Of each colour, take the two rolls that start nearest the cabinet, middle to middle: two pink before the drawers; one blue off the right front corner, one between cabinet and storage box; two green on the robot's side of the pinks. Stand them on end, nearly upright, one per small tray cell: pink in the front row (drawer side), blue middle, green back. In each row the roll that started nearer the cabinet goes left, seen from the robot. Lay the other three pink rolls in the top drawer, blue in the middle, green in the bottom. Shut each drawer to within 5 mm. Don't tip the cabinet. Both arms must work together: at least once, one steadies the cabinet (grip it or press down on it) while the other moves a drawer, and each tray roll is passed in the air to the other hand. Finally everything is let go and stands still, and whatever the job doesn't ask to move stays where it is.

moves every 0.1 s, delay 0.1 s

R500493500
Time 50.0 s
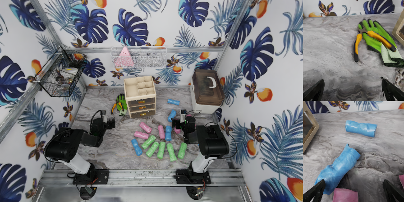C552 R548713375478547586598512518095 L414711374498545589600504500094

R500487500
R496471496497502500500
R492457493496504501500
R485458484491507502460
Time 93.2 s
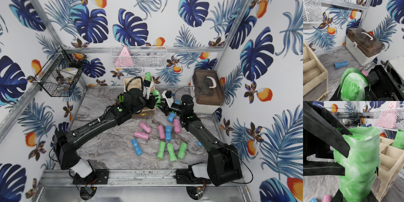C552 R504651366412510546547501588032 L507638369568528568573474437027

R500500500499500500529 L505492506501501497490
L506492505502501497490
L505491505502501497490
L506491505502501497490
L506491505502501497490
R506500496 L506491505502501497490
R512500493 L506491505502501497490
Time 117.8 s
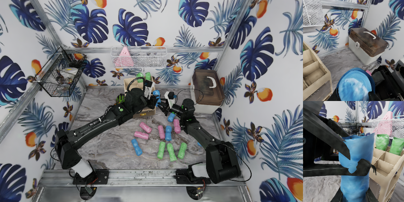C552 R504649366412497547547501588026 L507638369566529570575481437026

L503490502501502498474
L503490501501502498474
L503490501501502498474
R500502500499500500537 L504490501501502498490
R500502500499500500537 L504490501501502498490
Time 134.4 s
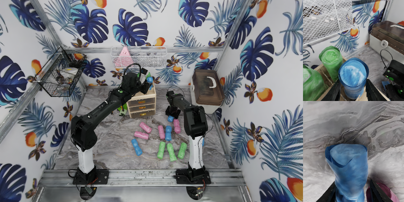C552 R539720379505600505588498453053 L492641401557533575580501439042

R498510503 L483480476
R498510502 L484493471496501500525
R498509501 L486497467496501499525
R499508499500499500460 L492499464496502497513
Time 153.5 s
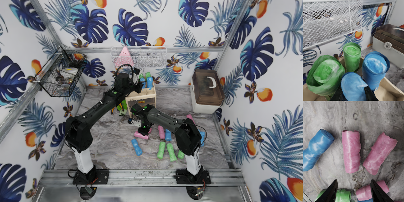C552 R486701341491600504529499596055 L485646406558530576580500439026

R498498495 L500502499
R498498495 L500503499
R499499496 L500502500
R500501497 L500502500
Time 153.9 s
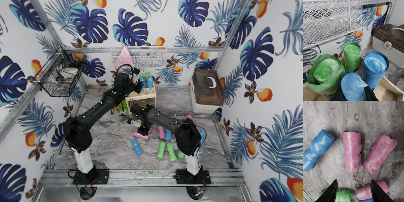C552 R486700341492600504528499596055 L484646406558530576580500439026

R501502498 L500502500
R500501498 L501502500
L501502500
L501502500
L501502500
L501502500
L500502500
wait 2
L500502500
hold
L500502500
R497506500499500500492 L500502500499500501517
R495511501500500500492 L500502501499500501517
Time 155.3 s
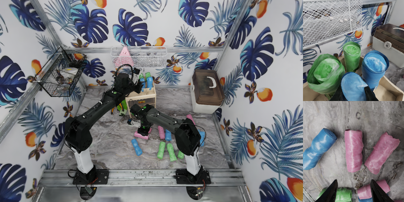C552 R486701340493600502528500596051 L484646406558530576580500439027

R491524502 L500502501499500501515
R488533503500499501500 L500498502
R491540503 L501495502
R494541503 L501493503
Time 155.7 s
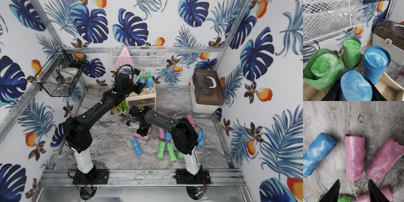C552 R483709340493600501527500596047 L484648405557534575580499439042

R496534502 L499490499503500499500
R495527503 L496487496503500499500
R496522503 L489479486503500498500
R498520502 L483471478503500498500
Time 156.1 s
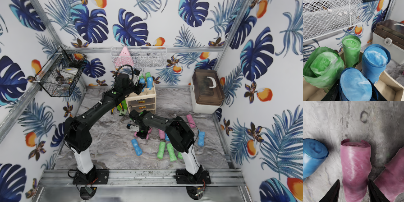C552 R482718341493600501527500596047 L483648404557535574579499439042

R499517501 L479463473504500498500
R500514500 L478460472504500497500
R501510499501501500460 L484469471503501497525
R502507498500501500460 L490481470500502497525
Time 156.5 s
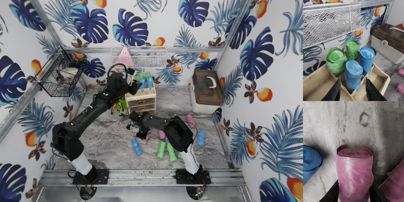C552 R482721341492600502527500596030 L476636394557531576580500440055

R503506498500501500471 L498491469499502497513
R503506497500500499474 L504495469498502496500
R504506497500500499474 L509495468498502495500
R504506497500501499474 L512492468499502494500
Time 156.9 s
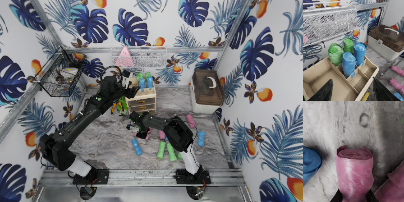C552 R482721341492600502527500596027 L475635383559532574579498438067

R504499497 L512492469500500493500
R504493497 L512492471500499493500
R506478496500501501490 L514491473500499493500
R508464496501501503490 L515489475501499492500
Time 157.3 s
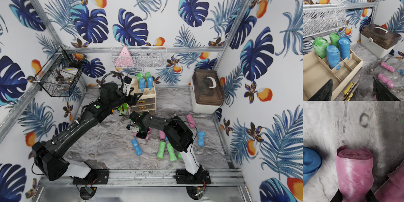C552 R482721341493600502527500596027 L480635371563532571576494435067

R515460491504502509490 L515489475501498492500
R519459490507504517490 L516489476501498492500
R524467486509505523490 L518488477502498491500
R523477489510506526490 L519488479502498491500
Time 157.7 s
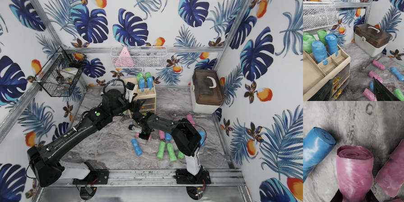C552 R489712335485599504528501596027 L485635360566530569574490434067

R520481493512506529490 L521489483501497491500
R517479496513505531490 L522489487501497491500
R517470500514505532490 L518489494502496492500
R517463503516504533490 L514492501502496493500
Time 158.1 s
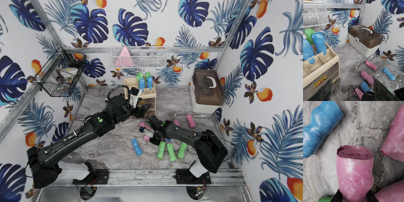C552 R502709329460591514537502593027 L492634352568528568573486433067

R516457508516503531490 L509493506501496494500
R515454510515501528490 L507495508501497495500
R510459511512500523490 L506497507501498496500
R507459513511498520490 L507496506501498496500
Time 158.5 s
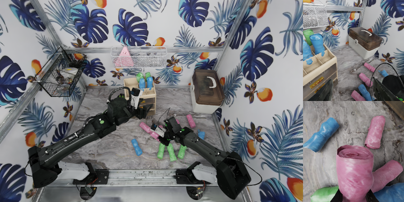C552 R509698332442577526542501591027 L493634353567526569574485434067

R506459513510498519490 L506497506501498496500
R507456516510498518490 L506497506501499497500
R503449520511498518490 L506497506501499497500
R499443524512498518490 L507498505501499497500
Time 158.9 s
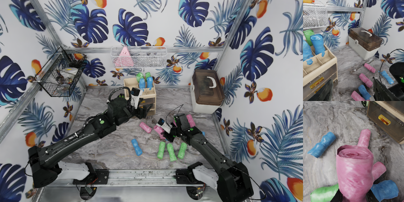C552 R513688338432566532545503589027 L493633353567526570574485435067

R496442525513498518490 L507497505501499497500
R496458517510497513490 L507497506501499497500
R494461519510498513490 L507497506501499497500
R492458523510499515490 L507497505501499497500
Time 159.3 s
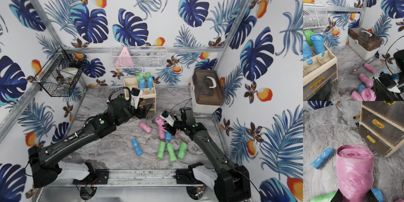C552 R513679343425557534544504590027 L493634353567526570574485435067

R492449530512500517490 L506497505501499497500
R493454525512500514490 L506497505501499497500
R491453525513501516490 L507497505501499497500
R490452526513501517490 L507497505501499497500
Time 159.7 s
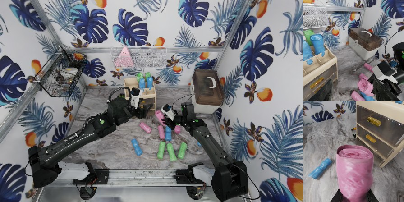C552 R511670350420546538544504590027 L493634353567526570574485435067

R489449530513502519490 L506497505501499497500
R492455525512501515490 L507497505501499497500
R493455522513501515490 L507497505501499497500
R493456520513501514490 L506497505501499497500
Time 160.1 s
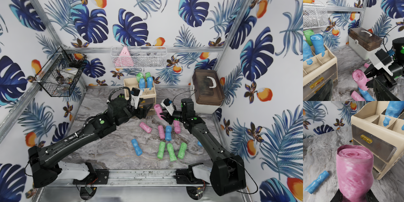C552 R508663356415534541545506589027 L493634353567526570574485435067

R493458519513502514490 L506497505501499497500
R494460517513502513490 L507497505501499497500
R495462514512501512490 L507497505501499497500
R496465512511501510490 L506497505501499497500
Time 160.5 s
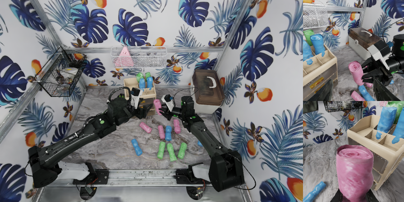C552 R506657362413523544547506588027 L493634353567526570574485435067

R496469510510501509490 L506497505501499497500
R497469508510501508490 L507497505501499497500
R497468507511500508490 L507497505501499497500
R497469507511500508490 L507497505501499497500
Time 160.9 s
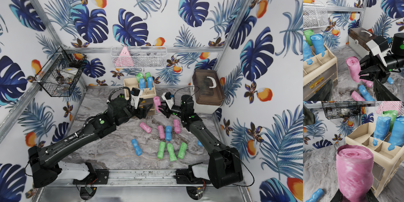C552 R505655364413519545547506588027 L493634353567526570574485435067

R497471506510500507490 L506497505501499497500
R498473504509500506490 L506497505501499497500
R499474502509500504490 L505497505501499497500
R500476501509501504490 L505496504501499497500
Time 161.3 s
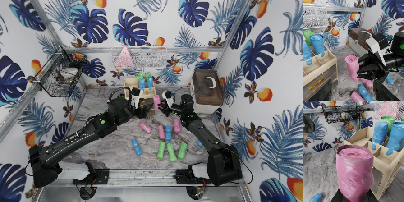C552 R505654366412516545547506588027 L493634353567526570574485435067

R500477501508501503490 L505497504
R500479500508501503490 L505498504
R500480500508501503490 L504498504
R501480501507501503490 L504498503
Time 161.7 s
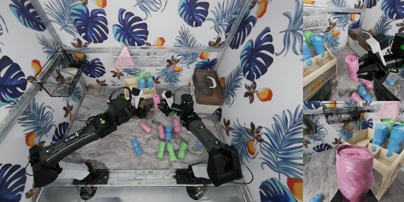C552 R504653365412515545546506588027 L493633353567525570574485435067

R501480501507501503490 L504498503
R501480501507501503490 L504498503
R501480501508501503490 L504498503
R501480501507501503490 L504498503
R501481501507501503490 L504498503
R502482501507501503490 L503499502
R501483500507501502490 L501498501
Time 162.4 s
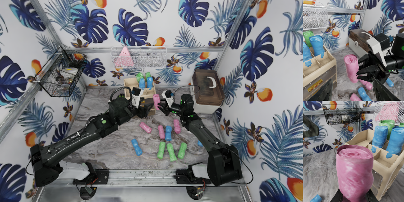C552 R504652366412514545547505588027 L494634354567524571575484435067

R501484500506501502490 L500497500
R502484500506501502490 L500498500
R502485500506501502490
R502484500506501502490 L500498500
R502485500506501502490
R502485500506501502490
R502485500506501502490
R502485500506501502490
R502485500506501502490
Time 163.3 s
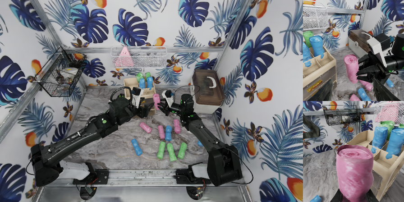C552 R504652366412513546547505588027 L494633354567524571574484435067

R502486500505501502490
R501488499504501502490
R501490499503501501490
R501492499
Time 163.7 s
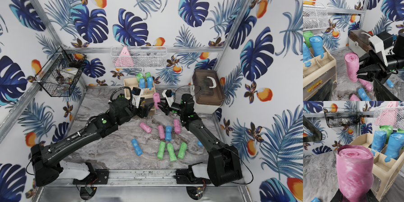C552 R504650366412511546547503588027 L494633354567524571575484435067

R502494499
R502494500
R501495500 L504500504
R501495499 L508502508
R501495499 L517506518498501499500
R501496499 L524507526497501499500
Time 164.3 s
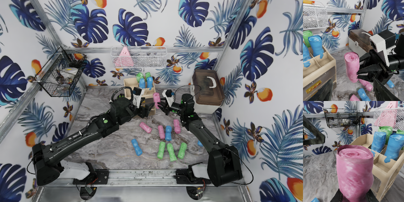C552 R504650366412511546547503588027 L497636356566525570575484436067

R501496499 L527505530498501498500
R501496499 L527503530498501497500
R501497499 L522500525499501497500
R501497499 L519497521500501497500
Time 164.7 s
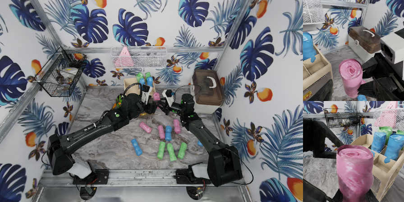C552 R504649366412510546547502588027 L506640365566528570575482437067

R501497499 L513495514501502497500
R500498499 L509495510501502497500
R500498499 L505496506500502498460
R500498499 L504497504500501499460
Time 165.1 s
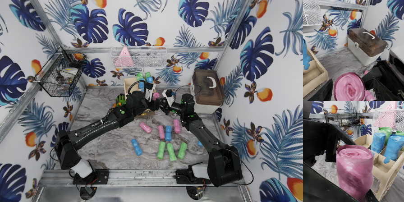C552 R504649366412510547547502588027 L509640368567526570575481436048

R500498499 L503496503500501499460
R500499499 L503496502500502499470
R500499498 L502496502500501499474
L502496502500501499474
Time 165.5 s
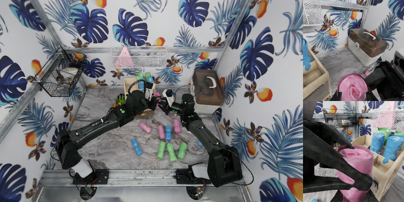C552 R504649366413510547548502588027 L508640369566526570575481437026

R499499498 L503496502500501499474
R499499498501499500536 L502497502
R499500498501499500536 L502497502
R499500498500499500529 L502497502
R499502498 L502496502
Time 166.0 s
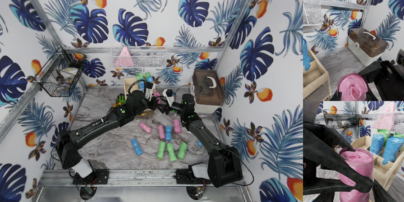C552 R504648366413509548548501588061 L509641369566527570575480437026

R499503499 L502495502
R499503499 L502495501
R499503499 L501496501
R505503495 L501495501
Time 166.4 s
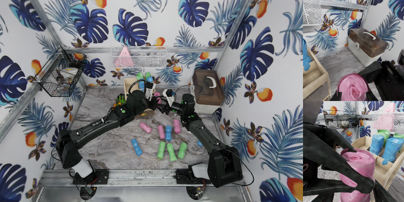C552 R504648366412509548548501588061 L509640370566526570575480437026

R511502492 L501496501
R524501487499502500500 L499494503
R535503483499505501500 L496494506
R539508484499512502500 L490489516501501502490
R538514489497517503500 L484482527503500504490
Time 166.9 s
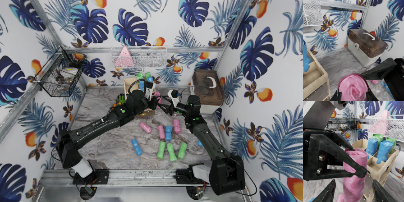C552 R514643361415505553553497585061 L508640371567526570575480437026

R528516496496516503500 L482477536505499507490
R522515503496514502500 L484479536506499509490
R516515506495511502500 L489486529505500510490
R512516506495508501500 L492497525504501510490
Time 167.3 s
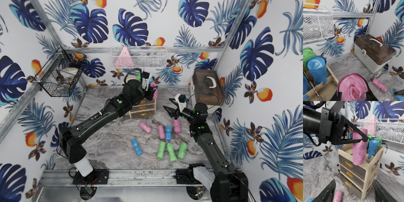C552 R520643359422502562562497578061 L503630384562524575578486439026

R508516505495506501500 L494503522503501510490
R506515505495504500500 L494504520502501509490
R505515505495503500500 L495502517502501508490
R505515504495503500500 L495499513502501506490
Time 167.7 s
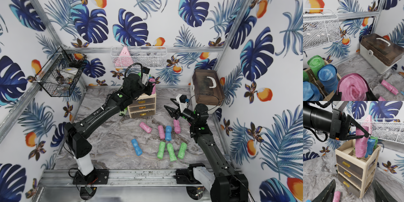C552 R521644359423501564564498577061 L501632391559527576580493440026

R505515504495503500500 L496498510503501505490
R505515504495503500500 L497499509502501504490
R505515504495503500500 L497500510502501504490
R505515504495503500500 L497501510502501503490
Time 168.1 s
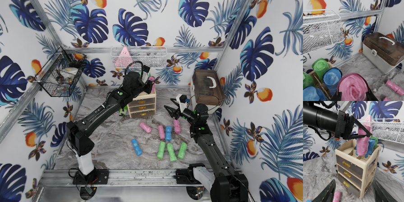C552 R521644359424502565565499576061 L500632394558528577580497440026

R504513504495502500500 L496501510502501503490
R502510503497501500500 L496500508502501503490
R501507502 L498498505502501502490
R500507502 L499497503
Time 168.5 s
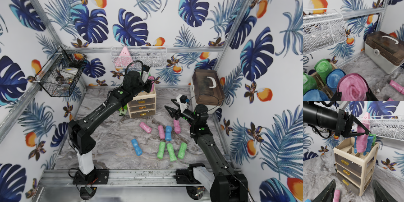C552 R522646360425503566566500575061 L499633396557529577581499441026

R500505502 L499497501
R500505502 L499496502
R500505502 L499496501
R500505502 L499496501
R500505502 L499497502
R500505502 L499497502
R500505502 L499497501
R500503501 L499497501
